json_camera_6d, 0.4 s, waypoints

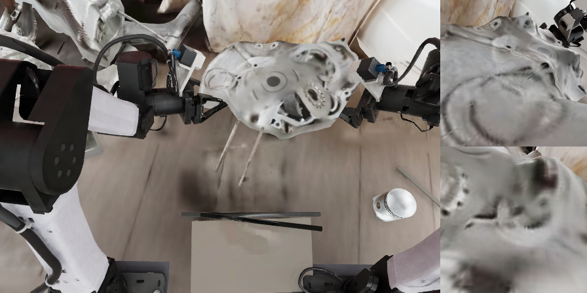R 274 -127 635, -73 -27 63, 44 -89 12, 92. L -7 -112 621, 92 -15 35, 37 59 -72, 58. Camera 684, 0 -37 -93
{"right": {"position": [0.274, -0.127, 0.635], "rotation": [-0.530, -0.363, -0.766, 0.436, -0.892, 0.121], "gripper": 0.092}, "left": {"position": [-0.007, -0.112, 0.621], "rotation": [0.096, -0.792, -0.603, 0.370, 0.591, -0.717], "gripper": 0.058}}

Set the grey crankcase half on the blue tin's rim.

{"right": {"position": [0.254, -0.134, 0.625], "rotation": [-0.442, -0.323, -0.837, 0.383, -0.912, 0.149], "gripper": 0.092}, "left": {"position": [0.027, -0.108, 0.604], "rotation": [0.100, -0.770, -0.630, 0.268, 0.630, -0.728], "gripper": 0.056}}
